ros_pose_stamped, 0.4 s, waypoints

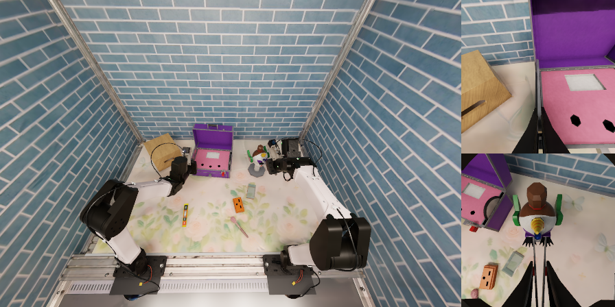R 389 -263 182, 58 19 -79, 31 -95 0, 20. L 472 149 110, 91 -8 -41, -10 -99 -2, 4. Camera -54 -58 801, 64 -1 -77, -1 -100 1
right_pose: {position: {x: 0.3893, y: -0.2632, z: 0.1823}, orientation: {x: -0.936, y: -0.146, z: -0.318, w: 0.050}}
right_gripper: {position: 0.0204}
left_pose: {position: {x: 0.4718, y: 0.1489, z: 0.1098}, orientation: {x: 0.839, y: -0.047, z: 0.541, w: 0.018}}
left_gripper: {position: 0.0040}

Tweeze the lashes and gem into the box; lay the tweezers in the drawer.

right_pose: {position: {x: 0.3928, y: -0.2597, z: 0.1749}, orientation: {x: -0.937, y: -0.149, z: -0.310, w: 0.052}}
right_gripper: {position: 0.0194}
left_pose: {position: {x: 0.4680, y: 0.1520, z: 0.0904}, orientation: {x: 0.844, y: -0.041, z: 0.535, w: 0.027}}
left_gripper: {position: 0.0003}
